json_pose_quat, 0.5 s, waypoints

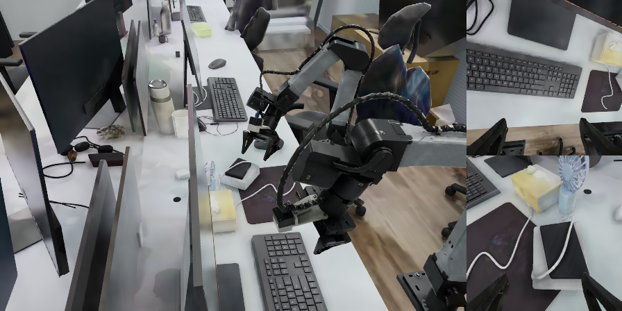R 310 -280 80, 53 63 -57, 74 -67 -4, 82. L 306 235 240, 26 -21 -94, 17 -95 26, 81. Camera 541 742 801, -13 -81 -57, -99 15 0
{"right": {"position": [0.310, -0.280, 0.080], "rotation": [0.207, -0.814, -0.352, -0.414], "gripper": 0.082}, "left": {"position": [0.306, 0.235, 0.240], "rotation": [0.121, 0.980, 0.101, 0.122], "gripper": 0.081}}

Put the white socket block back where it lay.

{"right": {"position": [0.327, -0.303, 0.093], "rotation": [0.170, -0.808, -0.351, -0.442], "gripper": 0.093}, "left": {"position": [0.307, 0.235, 0.241], "rotation": [0.120, 0.980, 0.100, 0.122], "gripper": 0.080}}
